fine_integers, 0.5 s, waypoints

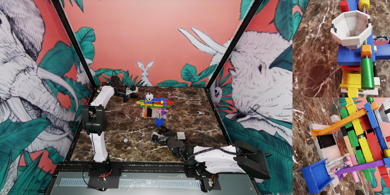R 212 -52 143, 88 38 -27, 41 -36 84, 30. L 437 125 205, 15 -86 -50, -98 -4 -22, 0. Camera -129 56 874, 64 -1 -77, 1 -100 1
21186,-5237,14302,16652,14957,16112,2992,43679,12485,20465,15800,-17093,11344,0

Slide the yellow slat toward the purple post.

21183,-5232,14327,16662,14952,16125,2897,43769,15261,16518,14808,-19006,14150,0
